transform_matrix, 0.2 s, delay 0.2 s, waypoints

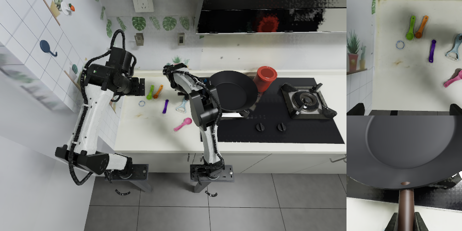R 388 -156 119, 19 -66 -72, -98 -8 -18, 18. L 275 152 303, 48 -1 -88, 1 -100 2, 94. Camera -168 -45 887, 48 3 -88, 2 -100 -2
right matrix: -0.061 -0.980 0.192 0.388 -0.742 -0.084 -0.665 -0.156 0.667 -0.183 -0.722 0.119; gripper: 0.018
left matrix: 0.878 0.012 0.479 0.275 0.018 -1.000 -0.008 0.152 0.479 0.016 -0.878 0.303; gripper: 0.094

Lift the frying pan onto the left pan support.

right matrix: -0.009 -0.990 0.138 0.376 -0.652 -0.099 -0.752 -0.182 0.758 -0.097 -0.645 0.112; gripper: 0.017
left matrix: 0.877 0.012 0.480 0.275 0.018 -1.000 -0.008 0.152 0.479 0.016 -0.877 0.303
